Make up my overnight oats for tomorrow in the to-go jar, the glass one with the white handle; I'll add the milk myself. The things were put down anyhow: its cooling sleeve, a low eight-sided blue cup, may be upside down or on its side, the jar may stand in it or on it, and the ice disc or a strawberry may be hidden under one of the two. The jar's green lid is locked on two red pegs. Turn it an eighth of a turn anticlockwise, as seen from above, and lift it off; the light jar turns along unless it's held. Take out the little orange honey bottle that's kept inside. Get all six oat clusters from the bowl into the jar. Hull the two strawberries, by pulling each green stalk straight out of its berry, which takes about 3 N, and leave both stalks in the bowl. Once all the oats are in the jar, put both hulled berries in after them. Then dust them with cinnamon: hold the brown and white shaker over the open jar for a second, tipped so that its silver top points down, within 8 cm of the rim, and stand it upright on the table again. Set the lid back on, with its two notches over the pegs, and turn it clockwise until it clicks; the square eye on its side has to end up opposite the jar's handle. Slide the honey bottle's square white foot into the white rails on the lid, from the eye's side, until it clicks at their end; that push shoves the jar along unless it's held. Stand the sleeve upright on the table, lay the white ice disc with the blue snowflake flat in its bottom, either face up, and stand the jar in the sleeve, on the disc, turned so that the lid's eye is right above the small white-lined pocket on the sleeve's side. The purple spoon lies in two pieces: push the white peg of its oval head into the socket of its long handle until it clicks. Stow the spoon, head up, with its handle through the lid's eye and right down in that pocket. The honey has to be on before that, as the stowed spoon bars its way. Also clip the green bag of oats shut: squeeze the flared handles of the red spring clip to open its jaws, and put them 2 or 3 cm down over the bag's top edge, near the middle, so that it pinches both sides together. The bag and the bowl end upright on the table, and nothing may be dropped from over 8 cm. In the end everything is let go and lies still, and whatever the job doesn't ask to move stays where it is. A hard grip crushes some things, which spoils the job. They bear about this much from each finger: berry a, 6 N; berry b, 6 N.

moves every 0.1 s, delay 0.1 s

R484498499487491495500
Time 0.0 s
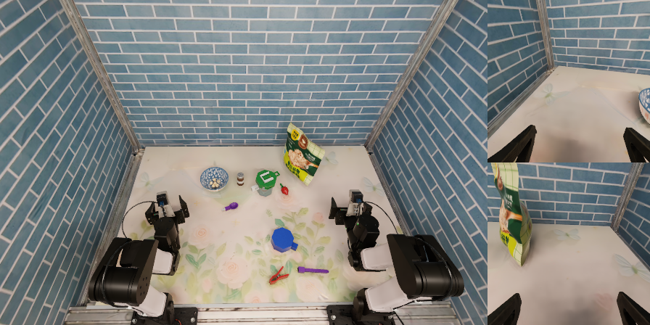C550 R599700376508519598599487495092 L429699372472516595596501528091

R469496499475482491500
R454484504471474487500
R446486507469470485500
R441512503462468483500
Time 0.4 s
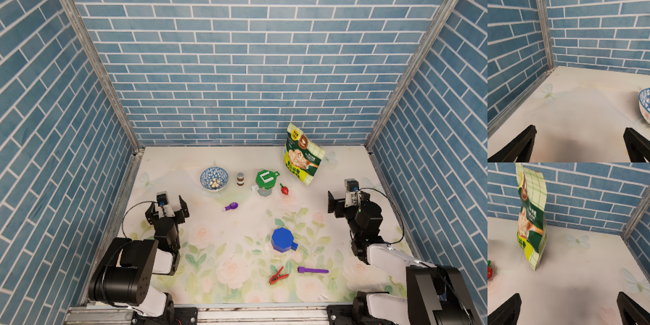C550 R591688380496528596597479510092 L429699372472516595596501528091

R440527498460467482500
R438528498462465483500
R437522498465464485500
R435518500468463487500
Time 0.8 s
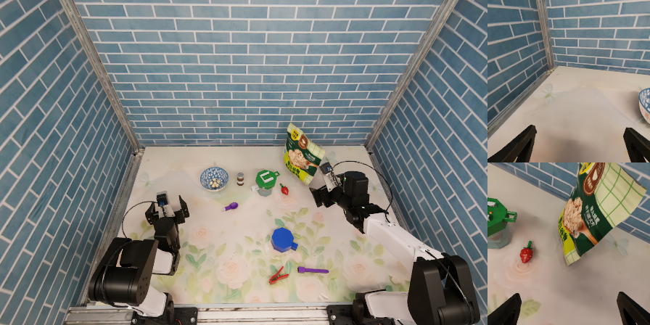C550 R571688387475558578584473548092 L429699372472516595596501528091

R434516500470463489500
R433518503472462491500
R433520505473462492500
R433528508474462494500
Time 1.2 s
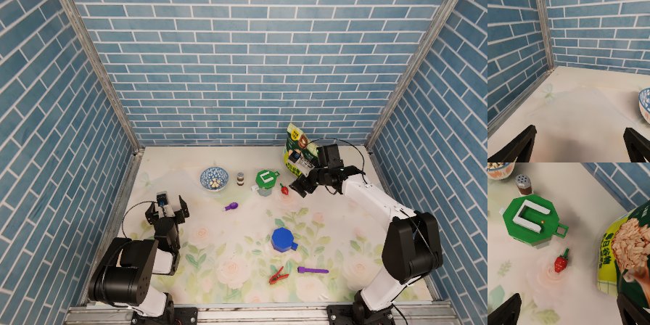C550 R549690396460577549558480579092 L429699372472516595596501528091

R433533509474462495500
R455528496479472497500
R478520482484482498500
R498510470487491499500
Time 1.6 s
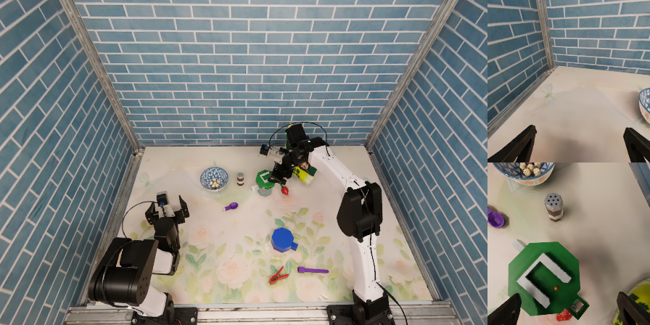C550 R528699406453586521529492595092 L429699372472516595596501528091

R500498479493495501500
R499495487496497502500
R498495490497497502500
R498495490497498502500
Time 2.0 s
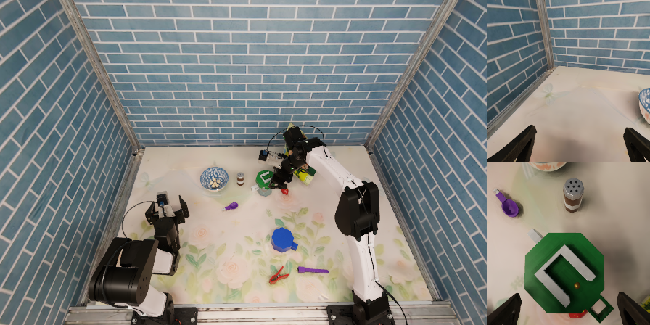C550 R528702402454588514525498597092 L429699372472516595596501528091

R498494490497498502500
R498494491497498502500
R498494491497498502500
R498494491497498502500
R498494492497498502500
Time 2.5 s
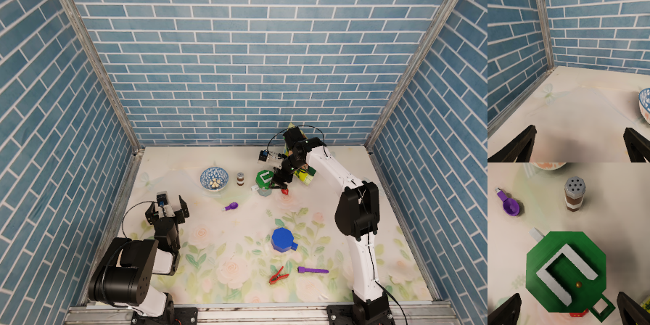C550 R528702401454588513525498597092 L429699372472516595596501528091

R498494492497498503500
R498493493498498503500
R497493493498498503500
R497494493498498502500
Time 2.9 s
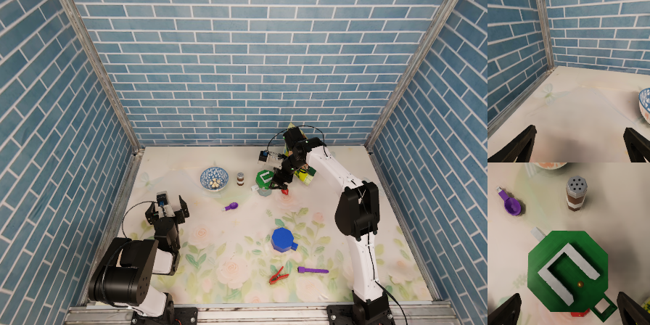C550 R528702401454588513525499597092 L429699372472516595596501528091

R497494493498498502500
R498494493498499502500
R498494494498499502500
R498493494498499502500
R498494494498499502500
R498494494498499502500
R498494494498499502500
R498493494498499502500
R498493494498499502500
R498494494498499502500
R498493495499499502500
R498493495499499502500
R498493495499499502500
R492492501499501502500
R486491506499504502500
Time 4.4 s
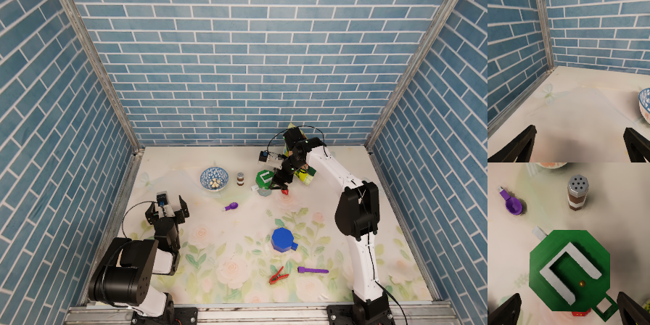C550 R528702400454588512525499597092 L429699372472516595596501528091

R486492507499504502500
R489501502497503501500
R495512496494502500500
R498514495494502499500
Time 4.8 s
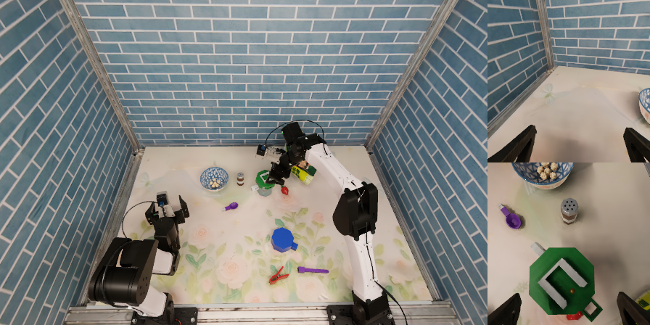C550 R525696403452586517527496596092 L429699372472516595596501528091

R498512496495501499500
R496517497495501499500
R494521497495501499500
R493524498495501499500
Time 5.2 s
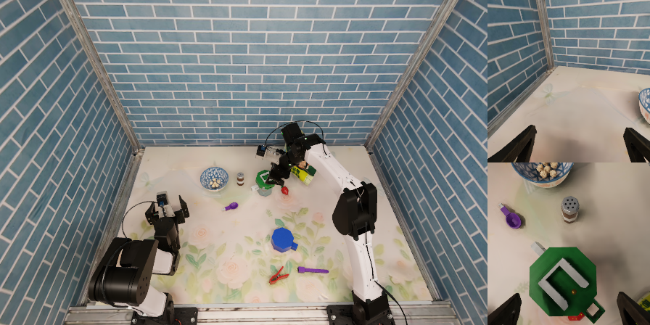C550 R525697403452586516527497596092 L429699372472516595596501528091

R493522498496501499500
R493522498496500499500
R493522498497501499500
R493523499497501499500
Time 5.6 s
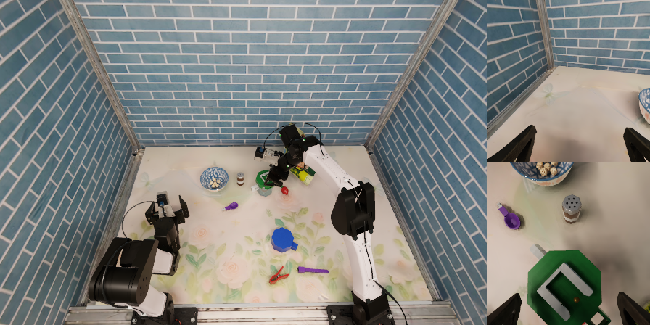C550 R524700403452587515527498596092 L429699372472516595596501528091

R493524499497501499500
R493521500497501499500
R495519500497501499500
R496518499497501499500
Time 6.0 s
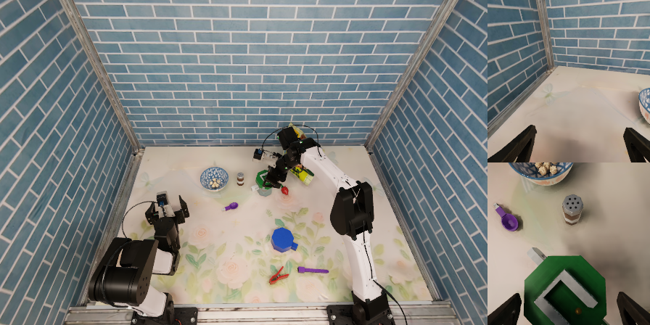C550 R522702403452586515527498596092 L429699372472516595596501528091

R497516499497501499500
R498515498497501499500
R498514498497500499500
R498515497496500499500
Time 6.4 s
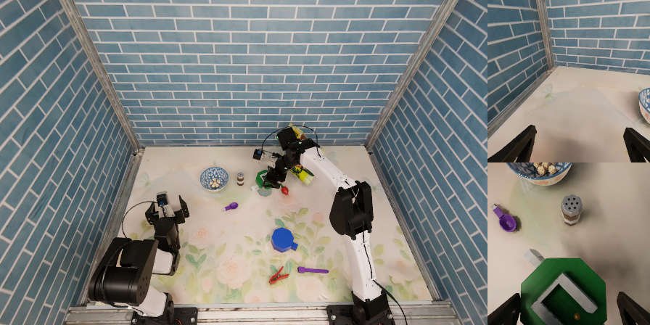C550 R522703404452586516527498596092 L429699372472516595596501528091

R498514497496500499500
R498514497496500499500
R498513497496500499500
R498512497497500499500
R498512497497501499500
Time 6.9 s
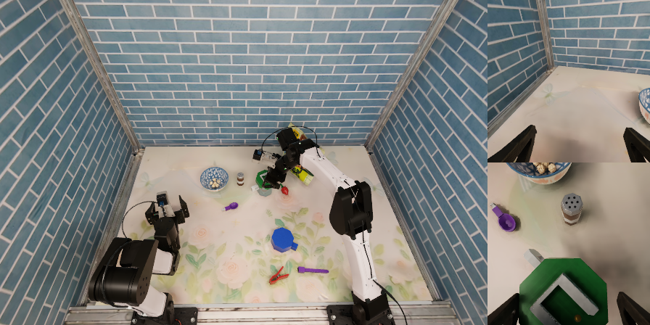C550 R522704404452587515528498596092 L429699372472516595596501528091

R498512497497500499500
R498512497497500499500
R498511497497500499500
R498512497497500499500
R498512497497500499500
R498512497497500499500
R498512497497501499500
R498512497497500499500
R498511497497500499500
R498511497497500499500
R498510497497500499500
R498510497
R498509497
R498509497
R498509497
R497512497
R497515496
R497516496
R497515496
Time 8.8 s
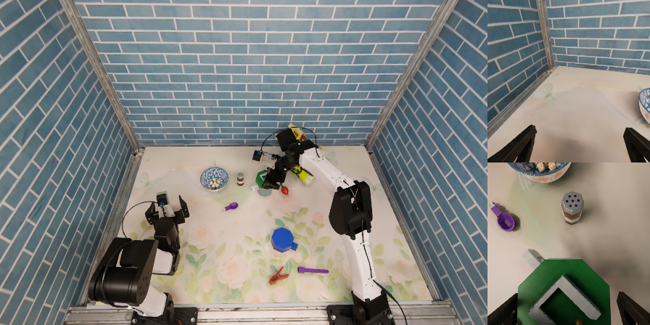C550 R522705403452587514527499596092 L429699372472516595596501528091

R497510498
R497508499
R498508498
R499505499
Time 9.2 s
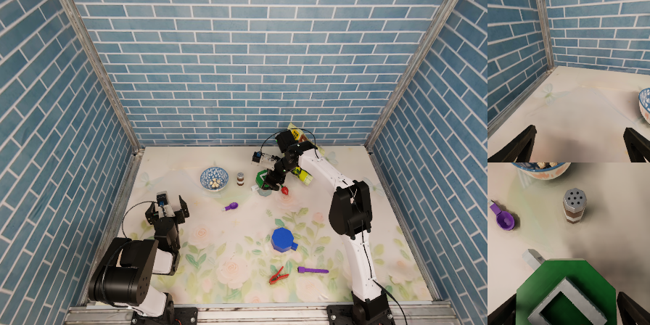C550 R522706403453587514527499596092 L429699372472516595596501528091

R500501499
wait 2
R499503499
R500504499
R500504499
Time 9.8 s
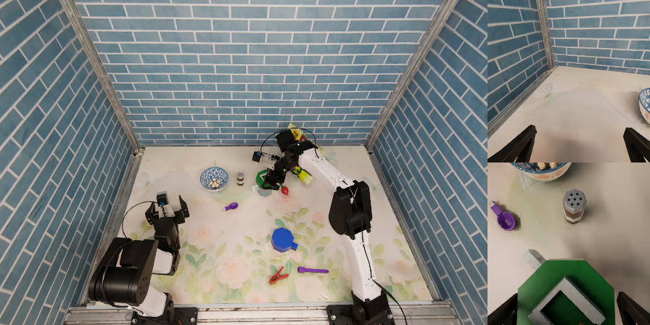C550 R522706403453587514527499596092 L429699372472516595596501528091

R500503499
R499502499
R499502499
R499503500
R499503500
R499503500
R499503499
